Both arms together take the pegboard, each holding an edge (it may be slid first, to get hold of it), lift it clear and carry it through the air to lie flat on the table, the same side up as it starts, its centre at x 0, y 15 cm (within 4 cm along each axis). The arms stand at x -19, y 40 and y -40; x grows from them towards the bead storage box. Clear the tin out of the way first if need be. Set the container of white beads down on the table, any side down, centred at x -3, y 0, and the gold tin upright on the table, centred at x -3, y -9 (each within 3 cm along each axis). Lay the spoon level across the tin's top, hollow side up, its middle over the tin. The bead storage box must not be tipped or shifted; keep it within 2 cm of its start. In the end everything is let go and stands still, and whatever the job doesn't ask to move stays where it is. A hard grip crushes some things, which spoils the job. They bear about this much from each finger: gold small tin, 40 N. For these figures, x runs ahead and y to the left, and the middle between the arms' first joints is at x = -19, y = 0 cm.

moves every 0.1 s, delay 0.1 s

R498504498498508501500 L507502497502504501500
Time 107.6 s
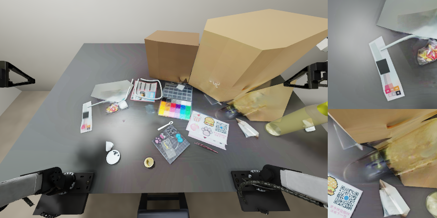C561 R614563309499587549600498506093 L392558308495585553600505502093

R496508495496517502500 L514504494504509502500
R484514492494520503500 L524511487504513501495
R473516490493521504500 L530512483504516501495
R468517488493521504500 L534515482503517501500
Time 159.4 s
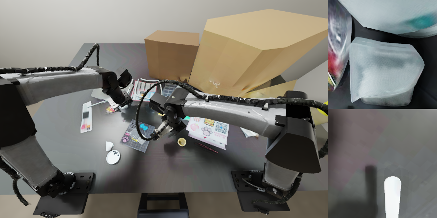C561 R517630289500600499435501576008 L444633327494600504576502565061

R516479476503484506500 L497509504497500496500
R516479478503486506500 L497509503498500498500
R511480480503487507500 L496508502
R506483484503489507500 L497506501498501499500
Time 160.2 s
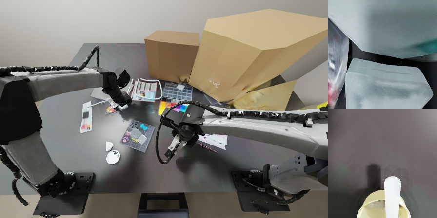C561 R527633277503600498423503563008 L444636328496600501576502565061

R496485497503496506500 L498503499
R496488497502497506500 L497503499
R496491497502497505500 L498502499
R497492497502497505500 L498502499
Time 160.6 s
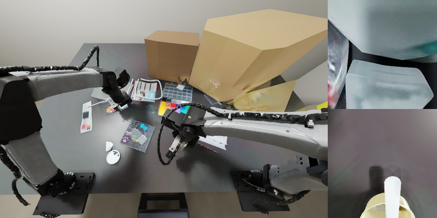C561 R527634277501600499422502563008 L443636328497600501576502565061

R498494496501497504500 L499502499499500500495
R500496495501497503500 L500502499499500500495
R500496495501497502500 L500501499500500500491
R500495495501497502500 L500501499500500500491
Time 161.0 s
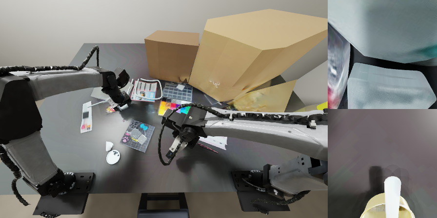C561 R527634277500600499422501563008 L443636328497600500576502565054

R500495496501497502500 L500501499500500500491
R500495496500497502500 L500501499500500500491
R500495496500497502500 L500501499500500500491
R500495495500497502500 L500501499500500500491
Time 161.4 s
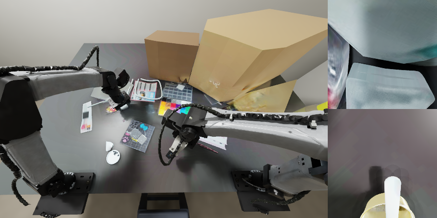C561 R527634277500600499422501563008 L443636328497600501576502565045

R500496496 L500501499500500500495
R500495496 L500501499500500500495
R500496497 L500501499500500500495
R501496498 L499501499500500500506
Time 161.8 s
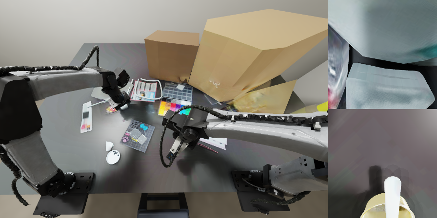C561 R527634277499600500420499561008 L443636328497600501576502565044

R501496499
R500496499 L499501498
R500496499 L499501498
R500496499 L499501498
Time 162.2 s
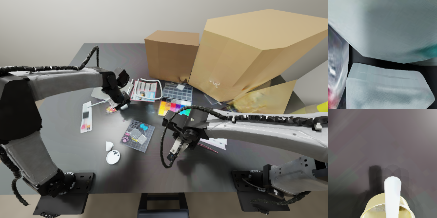C561 R527634276500600500420500560008 L443636328497600501576502565044

R499496500
R499497501
R499497501 L499501498
R498498502 L499501498
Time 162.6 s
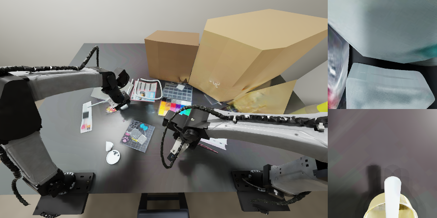C561 R528633276499600499420500560008 L443636328497600501576502565044

R498498502
R498499502
R498499501
R498499502
R498499501
R498499502
R498499501
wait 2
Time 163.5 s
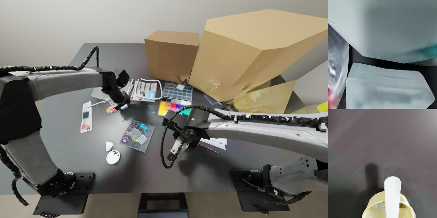C561 R527633276499600499420500560008 L443636328497600501576502565044

hold
hold
R500500501500501500515 L498493492497499501500
R500500501500501500515 L498485485495499502500
R504496499500500499512 L503472481496500502500
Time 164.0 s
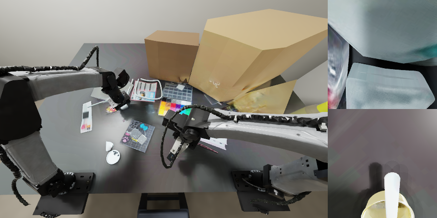C561 R527632276499600499420499560021 L443636327497600500576502565045

R508491496499500497500 L508459477498501501500
R509491496499500497500 L509458482
R508482497499502499500 L520455485504505498500
R507476497499503500500 L528458485506508497500
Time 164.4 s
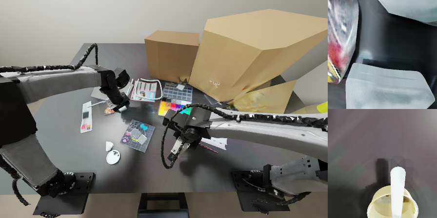C561 R529630275500600499420501561024 L444630321495600496578506563045

R506477497499503501500 L527464487505508497500
R507478498499505503506 L531469483505511497500
R510480498498508505506 L531474479504512498500
R512480499498510506500 L534476475504514498500
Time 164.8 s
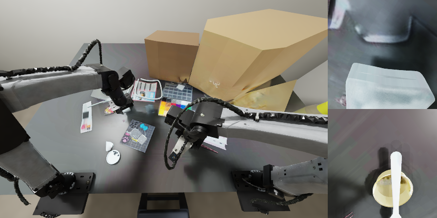C561 R529622275496600499423497563029 L453626316496600499584504554045

R519484498497513506500 L536479470503516498500
R525489496496513505500 L534482468502517499500
R529493495495514504500 L532484468502517499500
R521497496495511502500 L522485476502512499500
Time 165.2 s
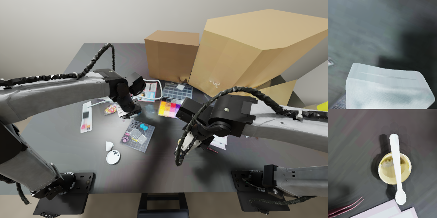C561 R534615275487599500431492572029 L466625307497600500592503538045

R520497496495511502506 L522485476502512499500
R521497495495511503506 L525484475502513499500
R527496494495513503500 L530483471502516499500
R522496495496510503500 L525483476502513499500
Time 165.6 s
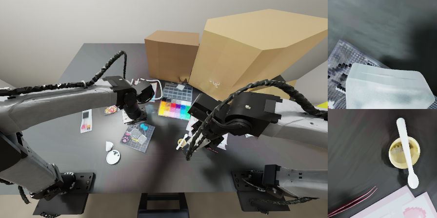C561 R541612275483599499440491580035 L473625298496600500597504525045

R520496495496510503500 L526484477502513498500
R522499495495511503500 L528484478502514498500
R526498495494513503500 L533485474501516498500
R520498495495510503500 L528487479501513499500
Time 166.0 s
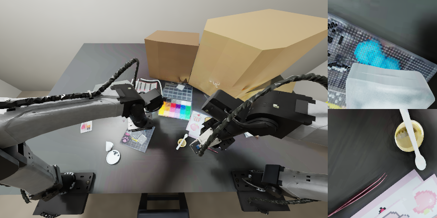C561 R547609274478598499450490586035 L482623291497600501599503511045

R519497494495510503506 L528492477501513500500
R521498493494510503506 L527495476500513500500
R525497493494512504500 L532495473501516500500
R519499494495509503500 L526493479501513499500
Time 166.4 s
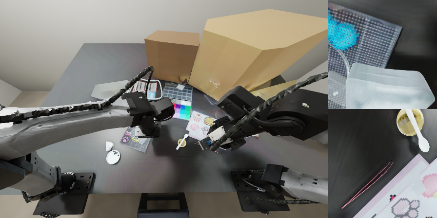C561 R553605274473596500461489591040 L491624283497600501600503497045

R515501497496508502500 L528496481502511498500
R512504500496507501500 L529499484502510496500
R512505503497508501500 L532502486503510495500
R508505501498506501500 L528507488503508495500
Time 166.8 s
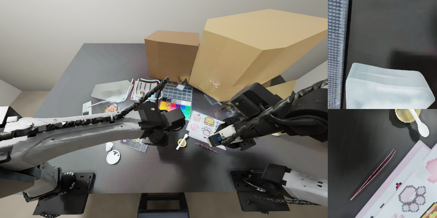C561 R558604274470596501468490594040 L498626277498600502599502486045

R504505499498503501500 L522509491502506496500
R502506498 L517509496502504496500
R502507498 L511509498501503498500
R502507498 L506509498
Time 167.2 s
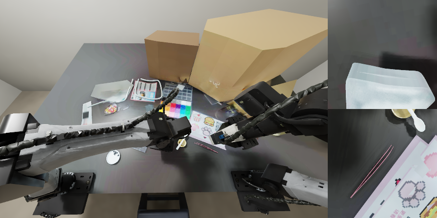C561 R559603274469595501470489595040 L503630275501600503598500481045

R502507498 L503508498
R501505499 L502507497
R499503501 L503504498
R499502501 L503503498500501500500
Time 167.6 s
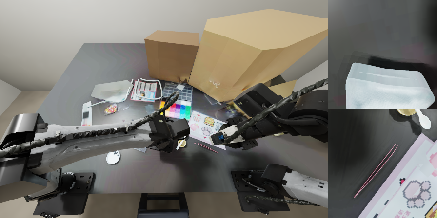C561 R559605274470595500471491595040 L502634274501600503598500481045

R498501502 L501503497
R499501501 L500503497500501501500
L501501497
L503498498
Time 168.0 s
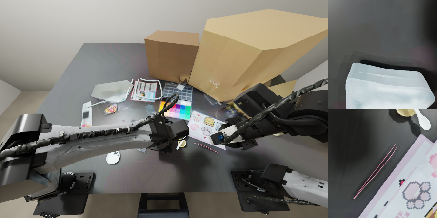C561 R559605274469595500471491595040 L501635274499600503598501481045

L504498498
L504497498
L504497498
L504497498
L504496499
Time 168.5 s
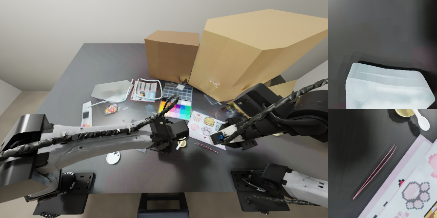C561 R559605274469595500471491595040 L501636273499600502598501481045

L503496500
L502497501
hold
hold
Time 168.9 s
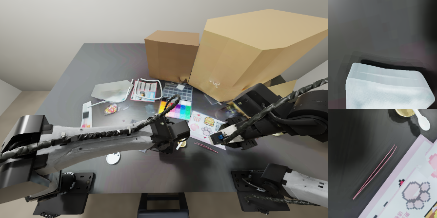C561 R559605274469595500471491595040 L502635273500600503598501480045

hold
L499499501500500501520
L500499501500500500520
L500500501500500500512
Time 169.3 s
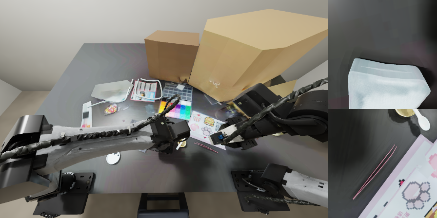C561 R559605274469595500471491595040 L502635273500600503598501480063

hold
L499501500
hold
L493494497499500503500
L488487495498500505500
L489472497500501503500
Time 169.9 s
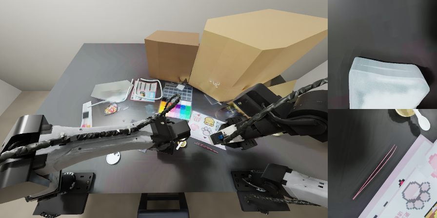C561 R559605274469595500471491595040 L501634273497600502598503480064

L492459500502501500500
L494451513508504494500
L493444524513507489500
L484449531515507489500
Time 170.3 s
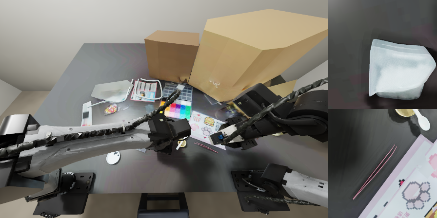C561 R559605274469595500471491595040 L500625274499600505597502476064

L473461536515506492500
L468475536513505496500
L469481535513505497500
L470480534514506496500
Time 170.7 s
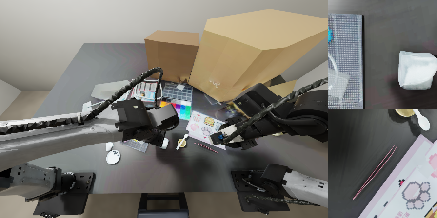C561 R559605274469595500471491595040 L490616283503599515596501472064

L472477533514506495500
L473474534515506494500
L476475533514506494500
L479479529513505495500
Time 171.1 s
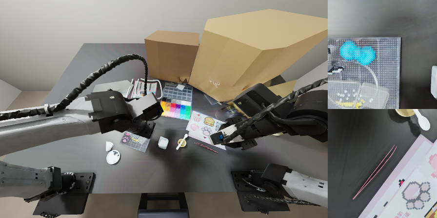C561 R559605274469595500471491595040 L481612292506597525595502468064

L483482525511505496500
L490485518509504496500
L490487514507502496500
L490489512506500497500
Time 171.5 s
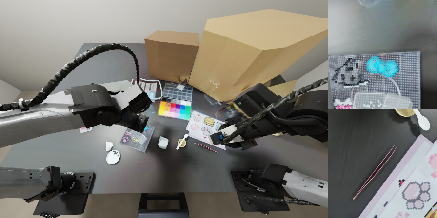C561 R559605274469595500471491595040 L476609297508595530593503464064

L489490511506498497500
L489490511505498497500
L490490509505498497500
L490489510505497497500
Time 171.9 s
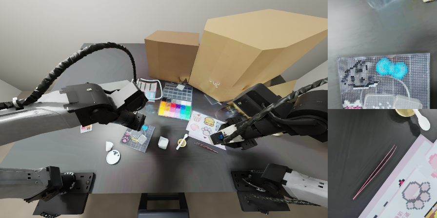C561 R559605274469595500471491595040 L473609298507595531594504465064

L490489509505497497500
L491490509505498497500
L493490507504498497500
L496490506504499496500
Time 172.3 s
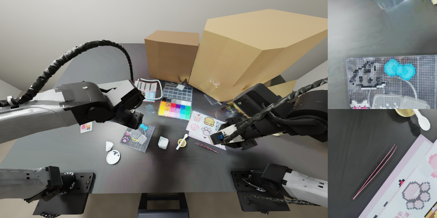C561 R559605274469595500471491595040 L471609299506595531594505467064

L498490506504499496500
L498490505504499496500
L499490505504499496500
L500492504504499497500
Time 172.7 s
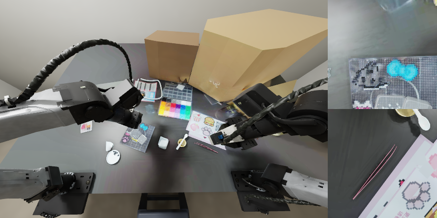C561 R559605274469595500471491595040 L470608300507594533594504467064

L501495504503499498500
L500499502
hold
hold
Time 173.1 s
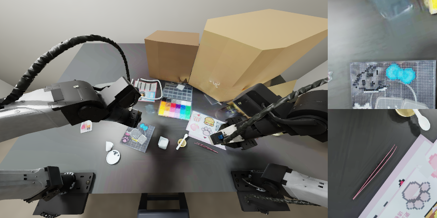C561 R559605274469595500471491595040 L470606301509593535595503467064

hold
hold
hold
hold
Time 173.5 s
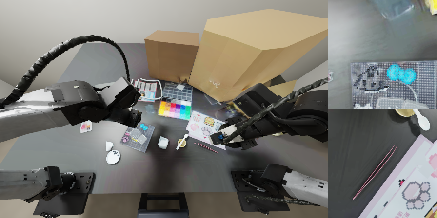C561 R559605274469595500471491595040 L470606301509593535595503468064

hold
hold
hold
hold
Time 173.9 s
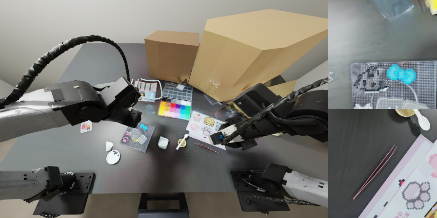C561 R559605274469595500471491595040 L470606301509593535595503468064

hold
hold
hold
hold
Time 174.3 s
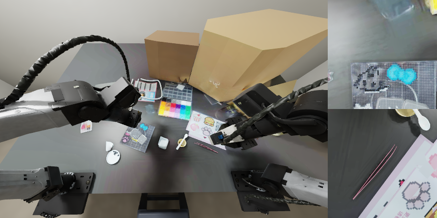C561 R559605274469595500471491595040 L470606301509593535595503468064

done
